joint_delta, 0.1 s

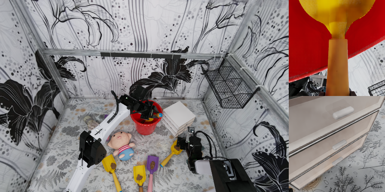R joints 2 88 17 43 9 3, 357 -318 70, 87 -12 -48, -12 -99 4, 93. L joints -34 139 145 -57 37 -110, 422 -121 218, 7 -75 -65, 85 -30 43, 24. Camera -59 -12 893, 68 -4 -73, -3 -100 3

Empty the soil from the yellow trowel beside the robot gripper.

L525527504556587446476
